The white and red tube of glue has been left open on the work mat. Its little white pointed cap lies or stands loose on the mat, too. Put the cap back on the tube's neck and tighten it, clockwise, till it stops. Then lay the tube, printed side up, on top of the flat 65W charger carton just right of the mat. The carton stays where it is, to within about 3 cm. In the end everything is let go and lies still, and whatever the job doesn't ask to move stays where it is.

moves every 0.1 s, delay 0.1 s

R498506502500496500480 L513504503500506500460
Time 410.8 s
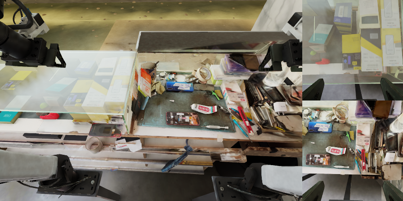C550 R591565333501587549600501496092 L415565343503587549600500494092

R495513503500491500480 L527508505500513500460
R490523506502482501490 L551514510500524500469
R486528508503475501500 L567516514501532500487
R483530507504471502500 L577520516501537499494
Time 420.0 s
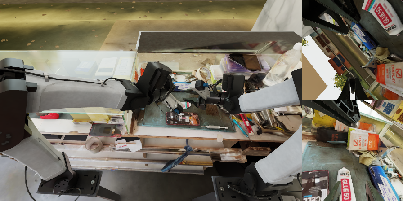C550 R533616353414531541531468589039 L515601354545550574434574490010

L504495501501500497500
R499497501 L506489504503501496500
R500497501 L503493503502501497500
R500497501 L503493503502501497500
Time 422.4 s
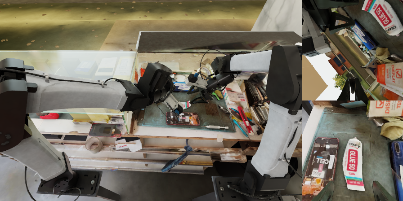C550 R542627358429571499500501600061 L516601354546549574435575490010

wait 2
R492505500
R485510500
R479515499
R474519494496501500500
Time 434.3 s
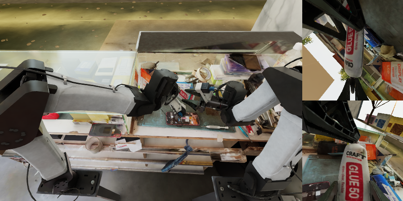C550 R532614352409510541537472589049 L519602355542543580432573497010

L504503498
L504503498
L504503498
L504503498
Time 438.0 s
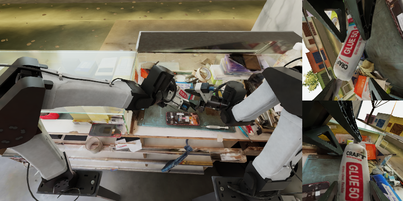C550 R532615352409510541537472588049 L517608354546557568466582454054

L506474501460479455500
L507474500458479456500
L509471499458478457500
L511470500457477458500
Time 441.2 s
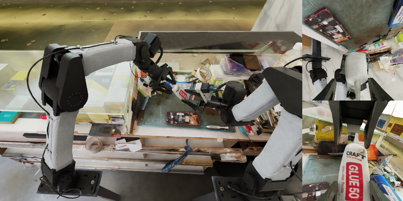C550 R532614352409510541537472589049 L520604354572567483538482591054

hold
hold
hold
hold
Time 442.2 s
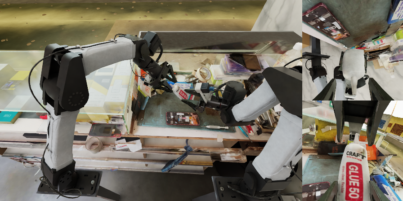C550 R532614352409510541537472589049 L521603354573566482538482591050

L499503502500499501491
L499503502
L499503502
L499503502
L500503502499499501470
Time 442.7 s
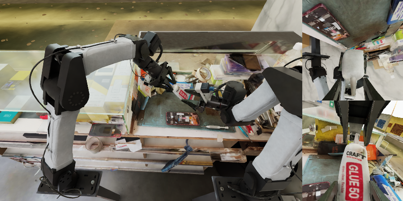C550 R532614352409510541537472589049 L521603355573566482538482591037

L500502501500500501470
L500501501500500501488
L501503500
L500503500
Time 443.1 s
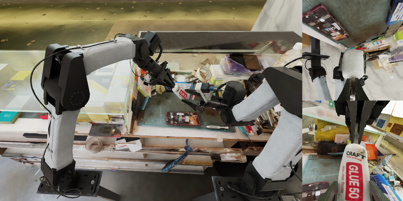C550 R532615352409510541537472588049 L520603355573566482537483591010

L500502500
L500502500
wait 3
L501503499
L503504499
L503504499
L502504500
L501504500
L501504500
L501504500
L501503500
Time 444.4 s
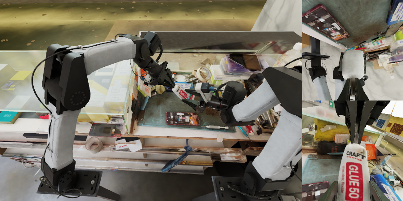C550 R532615352409510541537472588049 L521603355573566482538483591010

L500503499
L500503499
L500503499
L500503499
L499503499
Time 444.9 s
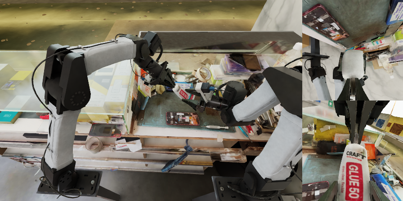C550 R532615352410510542538472588049 L521603355573566482537482591010

L499503499
L499503499
L499503499
L499503499
L499503499
L499503499
L500503499
L499503499
L499502499
L499502499
L500503499513512497500
L501503499527524494500
L501503498538534491500
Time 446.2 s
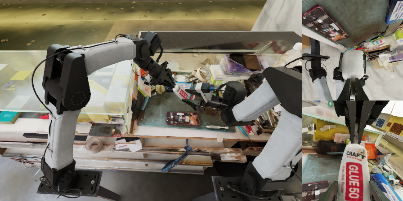C550 R532615352410510542538472588049 L521603355574565483541477588010

L500503498544539490500
R498499499 L500503498547542490500
R498498499 L500502498549543489500
R498498499 L500502498550544489500
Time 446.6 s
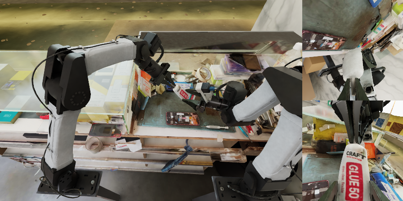C550 R533615353410510542538472588049 L521604356574565483563443554010

R498498499 L499501498550545489500
R497498499 L499500498550545489500
R497498499 L499500498550545489500
R497498499 L499500498550545489500
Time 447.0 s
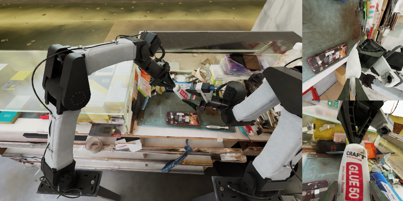C550 R533615353410510542538472588049 L521604356574565483565424494010

R498499499 L499499498550545489500
R498498499 L500499498550545489500
R498499499 L500499499550545488500
R498499499 L501499499550545488500
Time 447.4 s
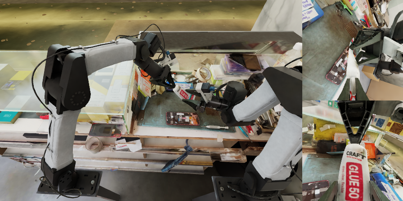C550 R533615353410510542538472588049 L521604355574565482542435436010

R498499499 L501499498550545488500
R498499499 L501500498550545489500
L502500498550546489500
L501499498550546489500
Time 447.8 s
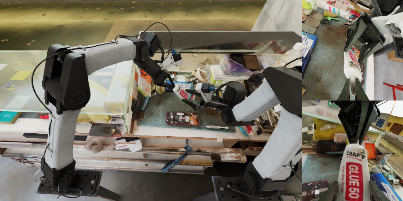C550 R533615352410510542538472588049 L521604355573566483502472404010

L501498498551546488500
L502499498551546488500
L502499498550546488500
L501498498550545489500
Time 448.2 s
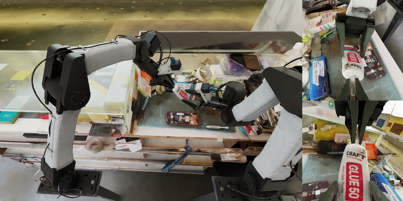C550 R532615352409510541537472588049 L521604355573566482461520410010

L501498498550545489500
L501498498536533492500
L501497498523521495500
L500497498512512497500
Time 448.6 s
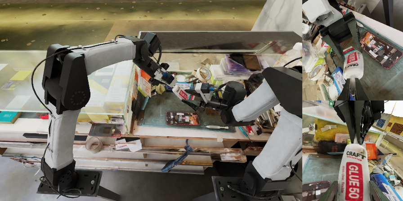C550 R532615352409510541537472589049 L520604355573566483437556446010

R501499501 L500497498506507499500
R501499501 L500500500500500500500
L500500500500500500500
R501499501
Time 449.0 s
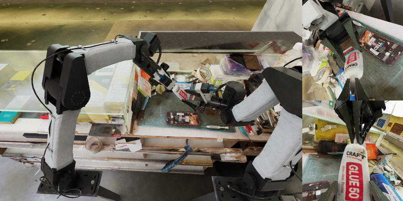C550 R532615352409510541537472589049 L520604355573566483435560453010

hold
R501499501
R501499501
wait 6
L499500499499500500529
L499500499499500500529
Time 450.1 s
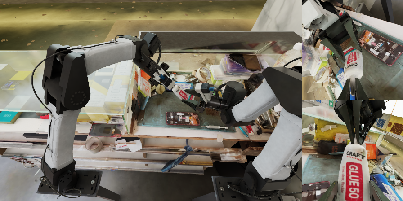C550 R532615352409510541537472589049 L520604356573567483435559453016

R502501502 L498497498499501499516
R504505505497503499490 L498490497
R504505506497504499490 L499488497492495499500
R504505506498504499490 L499488497485488500500
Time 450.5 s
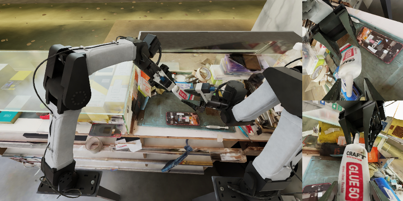C550 R531613351408509538534471589049 L520607356571568484434557452037

R504504506499504499490 L500487498471475503500
R504503505499503499490 L500487498460465506500
R503503504 L500487498452458507500
R502502502 L500487498449455508500
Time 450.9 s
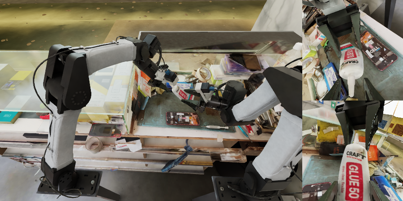C550 R531614351408510539535472589049 L519607356571569483446538425037

L500487498447454508500
L501487498447453508500
L501487497446452508500
L501486497446452508500
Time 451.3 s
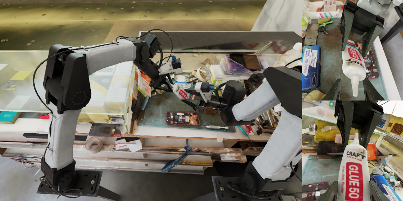C550 R532614352409510541537472589049 L519607356571569483487489401038

R499500498 L502484498446452508500
R498500497 L502482499447452507500
R498501496 L503482500448452507500
R498501495 L502482500448452508500
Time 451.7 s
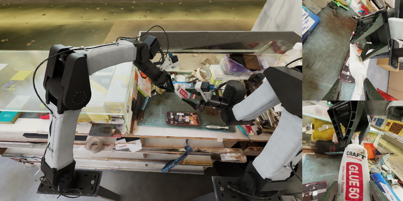C550 R533614354410510543539472588049 L519608355570569482536444425038

R497500494500497501490 L502482501448452508500
R497500494 L502482502449451508500
R497501495 L500483504449451509500
R498501495 L498484506449450510500
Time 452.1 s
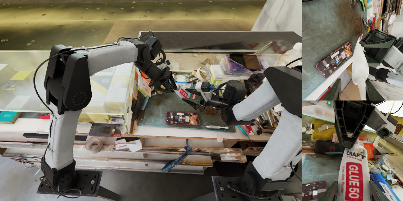C550 R533614353410510543539472588049 L521607353572566479565425485038

R498501495 L496486507449450512500
R498501496 L494487509450449513500
R498500496 L493489511450449515500
R498499497 L491490513450448516500
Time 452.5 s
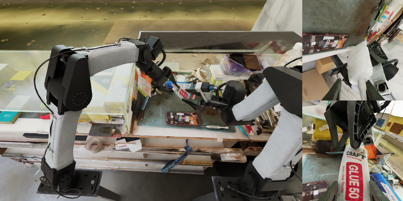C550 R533615353410510542538472588049 L523606351574563476565444551038

R499499498 L490492515462457514500
R499497499 L489494516473467512500
R501497501 L488496517486477510500
R501498502 L488498517494484508500
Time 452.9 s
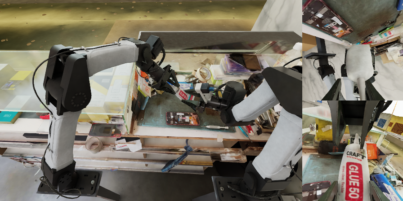C550 R532615352409510540536473589049 L524604350575561475546478586038

R502498503 L487499517499489507500
R502498504 L487499517502491506500
R502498504 L487500517503492506500
R502498504 L487500517503493506500
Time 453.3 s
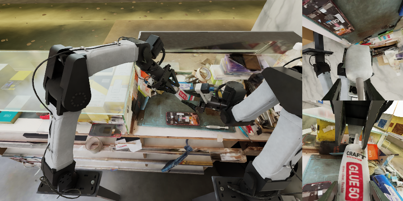C550 R532615351409510539535473589049 L524603350575561475542484589038

R502498504 L487500517503493506500
R502498504 L487500517504493505500
R502499503 L488500517504493505500
R502499503 L487500516503493506500
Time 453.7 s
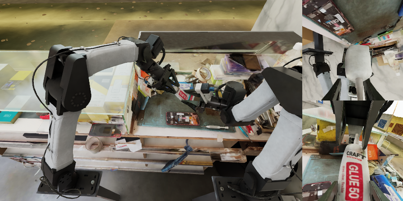C550 R532615351409510539536473589049 L524603350575561476542484589038

R501499503 L485498516503493506506
R501499503 L483496517503493505506
R501499502 L482493518504493505500
R501499502 L481491518503494505500
R501499502 L479489519504494504500
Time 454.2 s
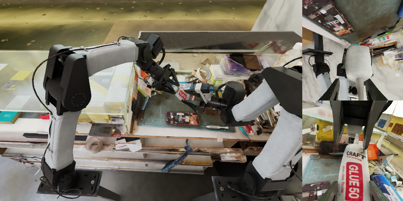C550 R531615351409510540536472589049 L523603351574562476542485590043

R501499502 L480489520505494503500
R501499502 L485489516504496502500
R501503502 L492485509503498499500
R501505502 L497482506504500497500
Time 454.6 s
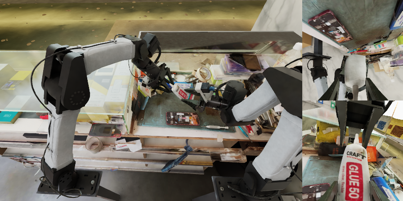C550 R531613351409509540536470589049 L518605354571568480538487592043

R501505502 L498481506504500496500
R501505501 L498481506504500496500
R501505501 L498481506504500496500
R501504501 L498481506503500496500
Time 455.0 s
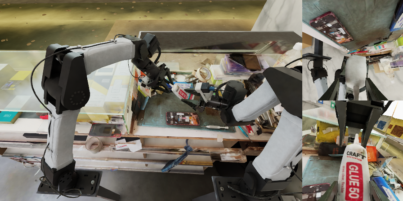C550 R531613351409509540536470589049 L518605354570568481537487592043

R501504501 L499482504503500496500
R501504501 L500485502502501497500
R501503501 L501489498501501497500
R500503500 L502490498501501497500
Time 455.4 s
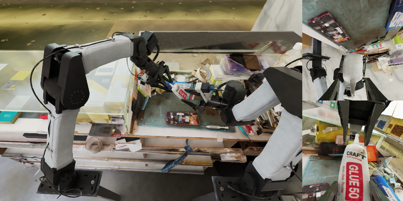C550 R531614352409509540536471589049 L517603356571568482537485592043

R500502500 L501493498
L500494499
L500495499
hold
